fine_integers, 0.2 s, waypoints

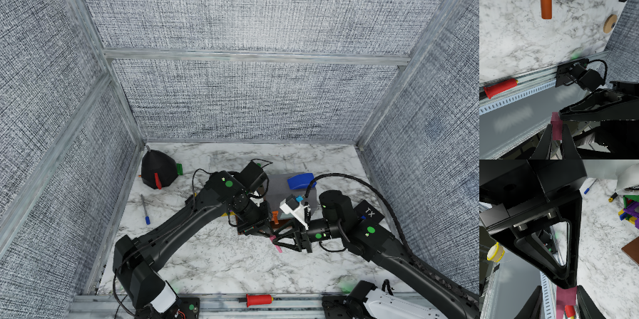R 148 -31 246, -2 91 -42, 79 -25 -57, 35. L 162 -9 247, -25 -60 -76, 15 -80 59, 11. Camera -92 98 900, 63 -3 -78, -1 -100 3
14834,-3120,24638,-18417,-9085,-5511,3507,16225,-886,24728,24640,787,-3798,1067

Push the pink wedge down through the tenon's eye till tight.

15206,-2979,23752,-18635,-8854,-5665,3574,16224,-885,24727,24534,876,-3797,0
